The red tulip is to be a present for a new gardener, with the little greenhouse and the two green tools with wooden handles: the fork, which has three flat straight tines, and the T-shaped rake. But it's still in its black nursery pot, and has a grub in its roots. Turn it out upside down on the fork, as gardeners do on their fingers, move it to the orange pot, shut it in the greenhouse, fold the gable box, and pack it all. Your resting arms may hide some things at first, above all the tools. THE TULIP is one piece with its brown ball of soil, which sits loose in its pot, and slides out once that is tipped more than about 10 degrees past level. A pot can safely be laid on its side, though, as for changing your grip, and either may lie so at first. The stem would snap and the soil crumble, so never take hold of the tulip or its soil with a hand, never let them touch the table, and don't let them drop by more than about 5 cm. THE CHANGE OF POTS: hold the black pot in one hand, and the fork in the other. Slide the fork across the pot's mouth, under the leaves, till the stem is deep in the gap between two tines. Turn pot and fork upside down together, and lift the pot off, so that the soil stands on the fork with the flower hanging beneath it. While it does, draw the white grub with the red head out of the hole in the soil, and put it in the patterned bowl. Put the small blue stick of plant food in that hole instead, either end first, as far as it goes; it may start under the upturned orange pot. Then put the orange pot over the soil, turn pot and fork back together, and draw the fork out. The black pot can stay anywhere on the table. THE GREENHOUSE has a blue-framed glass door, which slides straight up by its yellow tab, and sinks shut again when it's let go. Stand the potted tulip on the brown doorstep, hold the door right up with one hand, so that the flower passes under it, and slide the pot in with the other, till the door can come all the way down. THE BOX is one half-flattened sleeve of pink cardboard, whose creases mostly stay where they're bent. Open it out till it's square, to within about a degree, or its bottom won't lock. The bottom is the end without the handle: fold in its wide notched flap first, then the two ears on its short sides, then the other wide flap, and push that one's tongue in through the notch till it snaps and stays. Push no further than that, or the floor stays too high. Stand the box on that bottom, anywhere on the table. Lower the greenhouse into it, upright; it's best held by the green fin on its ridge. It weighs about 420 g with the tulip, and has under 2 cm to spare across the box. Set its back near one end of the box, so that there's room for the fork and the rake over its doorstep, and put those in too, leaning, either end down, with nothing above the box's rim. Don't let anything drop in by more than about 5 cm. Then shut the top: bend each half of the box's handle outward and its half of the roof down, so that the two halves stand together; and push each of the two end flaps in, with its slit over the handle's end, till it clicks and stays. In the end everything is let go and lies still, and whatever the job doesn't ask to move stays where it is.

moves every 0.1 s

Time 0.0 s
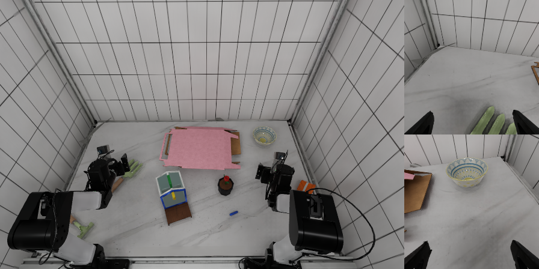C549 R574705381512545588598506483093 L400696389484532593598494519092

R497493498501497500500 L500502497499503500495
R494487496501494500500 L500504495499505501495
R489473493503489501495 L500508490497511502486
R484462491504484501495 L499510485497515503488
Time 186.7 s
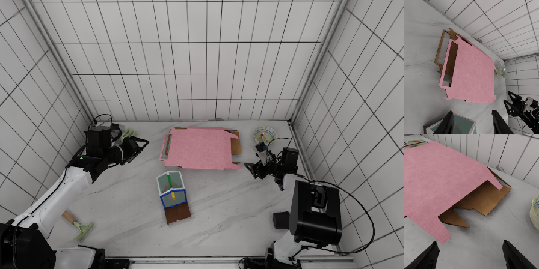C549 R551698385445547569577496564073 L439666380552552568566425507044

R504503501495492502500 L481494494518515488500
R502502500496494503500 L487503501517514486500
R499502496497495503500 L500509507516516485500
R495502494497495504500 L509507506513516487500
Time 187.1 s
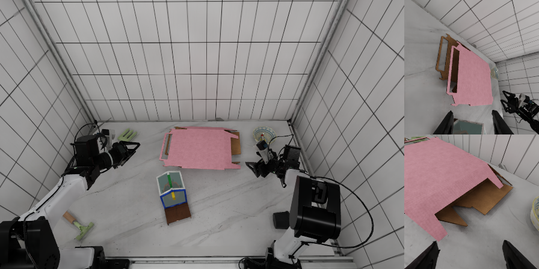C549 R553698386443549566575497566073 L431672383560540569557418498044

R495501496498496504500 L516513508508514487500
R496500497498496504500 L521514507507513487500
R497500498498497503500 L524521509505512485500
R497500498498497503500 L520517504503511488500
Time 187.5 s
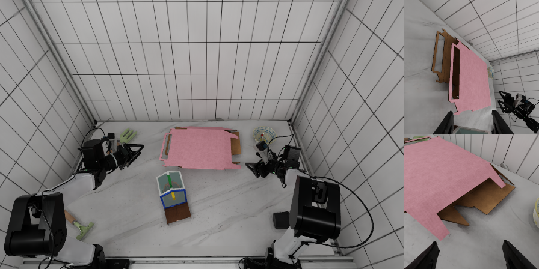C549 R553699386442549565574498567073 L433682388566534567548412497044

R497500498498497503500 L522517499503511488500
R497500498498497503500 L524516496504512487500
R497499498499497503500 L526526494502513486500
R497499498499497504500 L522522491500512488500
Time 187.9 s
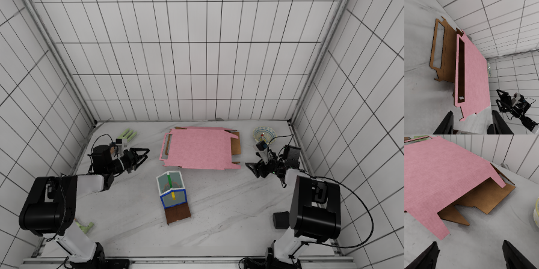C549 R553699386442549565574498567073 L437693389572529563538408499044

R497500498499497504500 L521516487501511489500
R497499498499497504500 L520507485504511490500
R497500498499498503500 L520510484504511490500
R497500499499498503500 L518514483501511491500
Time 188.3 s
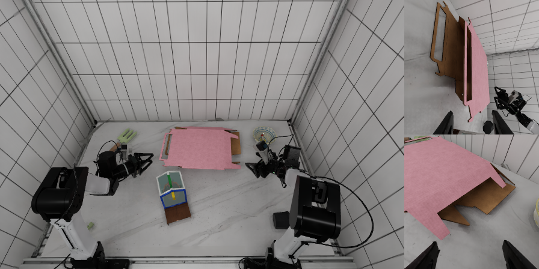C549 R553699386442549565574498567073 L441700388576525560530405501044

R497500498499498503500 L516510483502511492500
R497500499499498503500 L515503485503510494500
R497500499499498503500 L514501484503510495500
R497500498499498503500 L513502483502510496500
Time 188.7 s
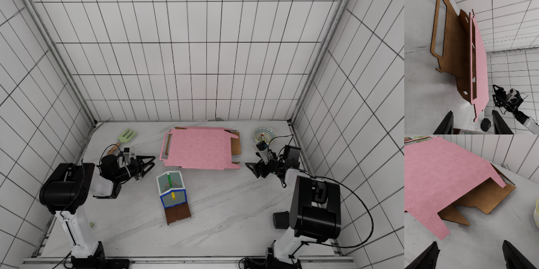C549 R553699386442549565574498567073 L442703388578521559526403500044

R497500498499498503500 L513505483502509496500
R497500499499498503500 L512508482501509496500
R497500499499498503500 L513508481500509496500
R497500499499498503500 L512505483501509496500
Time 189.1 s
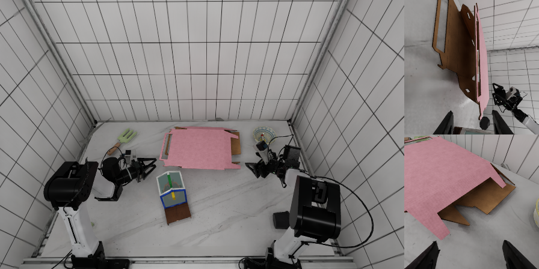C549 R553699386442549565574498567073 L444705386579520557524403501044

R497500498499498503500 L511501484501509497500
R497500499499498503500 L510500485502509497500
R497499499499498503500 L509500485502508498500
R498499499499498503500 L509500486502508498500
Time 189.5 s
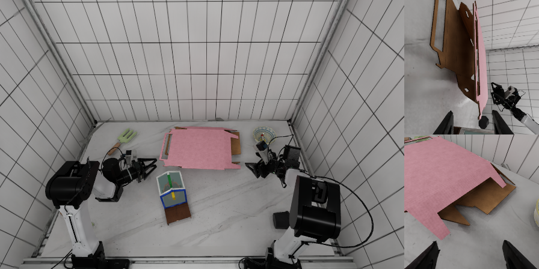C549 R552699386442549565574498568073 L444705386580518557522403500044

R497499499499498503500 L508501485501508499500
R498499499499498503500 L509502485501508499500
R498499499499498503500 L509502485500508499500
R498499499499498503500 L508502485500508499500
R498499499499498503500 L508502485500508499500
R498499499499498503500 L509502485500508499500
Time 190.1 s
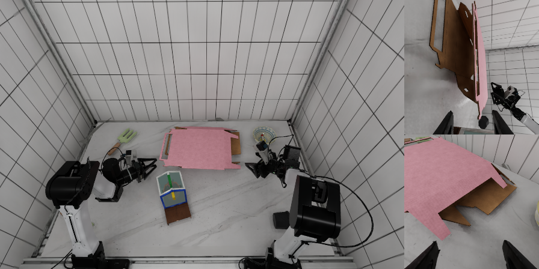C549 R552699386441548564573499568073 L444705386580518557522402500044

R498499499499498502500 L509502485500508499500
R498499499 L508502485500508499500
L508502485500508499500
L508502485500508499500
